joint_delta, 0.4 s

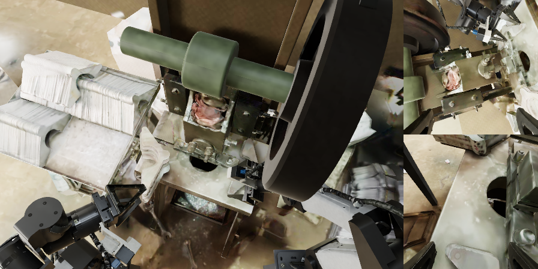R joints 24 82 26 6 -40 -45, 228 -91 44, 18 78 -60, 98 -16 9, 80. L joints -35 18 38 -37 21 102, 127 145 270, 52 -81 -27, -6 28 -96, 88. Camera -35 10 895, 45 -1 -90, 0 -100 1

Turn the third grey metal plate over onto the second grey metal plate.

R606312439406571610501 L494496494491499476501
